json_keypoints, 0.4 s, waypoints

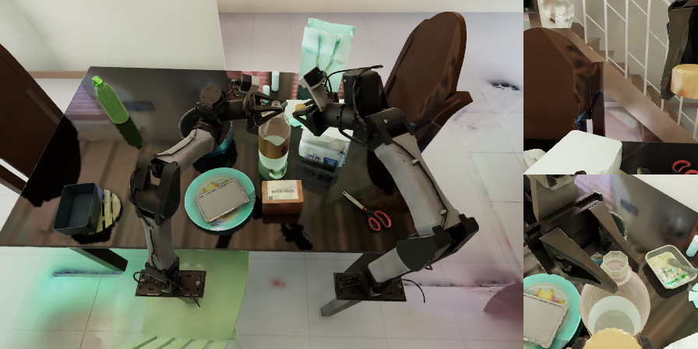R 365 -76 384, 57 67 -47, 76 -65 0, 30. L 423 -18 345, 5 -99 11, -100 -5 0, 31. Camera -162 10 923, 52 2 -85, 2 -100 -1
{"right": {"points": [296.5, -156.2, 440.6, 346.4, -59.5, 384.1, 384.2, -91.9, 384.0]}, "left": {"points": [417.1, 101.7, 332.4, 397.5, -18.7, 345.2, 447.9, -16.3, 345.4]}}

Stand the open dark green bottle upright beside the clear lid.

{"right": {"points": [296.2, -156.1, 441.0, 347.7, -61.0, 384.2, 382.2, -90.6, 384.1]}, "left": {"points": [418.5, 100.9, 389.3, 414.4, -18.8, 400.9, 434.3, -17.9, 400.4]}}
